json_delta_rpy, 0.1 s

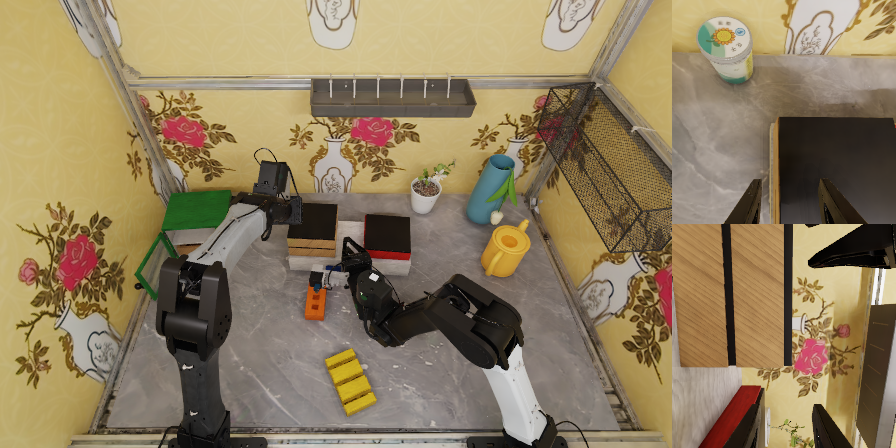R 438 33 136, 97 26 -1, 1 -1 100, 35. L 527 181 171, 64 -16 -75, -9 -99 13, 38. Camera -130 61 894, 65 0 -76, 0 -100 0

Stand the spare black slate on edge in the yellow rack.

{"right": {"position": {"x": 2.5, "y": 1.9, "z": 1.5}, "rotation": {"roll": 0.1, "pitch": -0.1, "yaw": 0.1}, "grip": 0.41}, "left": {"position": {"x": -0.9, "y": 0.4, "z": -2.2}, "rotation": {"roll": 0.0, "pitch": 0.5, "yaw": 0.1}}}
